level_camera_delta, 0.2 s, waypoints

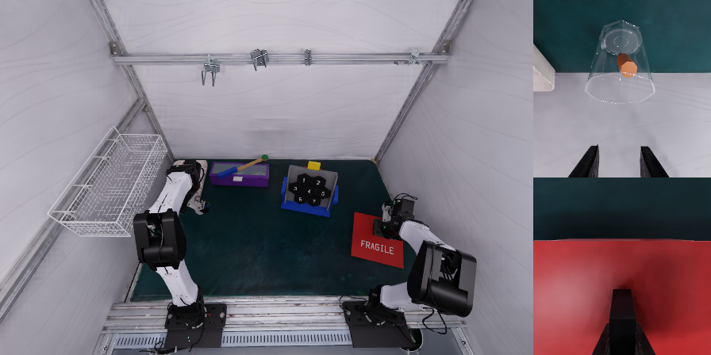R 474 831 430, 12 90 42, 96 0 -28, 15. L -372 720 469, -60 80 0, 1 0 -100, 29. Camera 887, 0 75 66, 100 0 0

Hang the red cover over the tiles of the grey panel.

R499496499501500499485 L500500500500500500499
